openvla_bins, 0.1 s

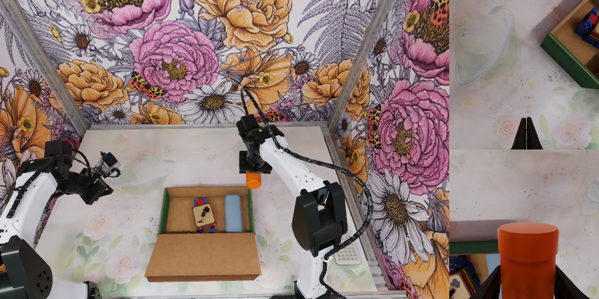R 99 69 899, 2 40 92, 100 2 -3, 53. L -365 130 826, 38 30 88, 72 50 -48, 0. Camera 897, 0 -63 -77

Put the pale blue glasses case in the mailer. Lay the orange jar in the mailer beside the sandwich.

117 131 125 128 127 126 117 128 128 128 128 128 128 0
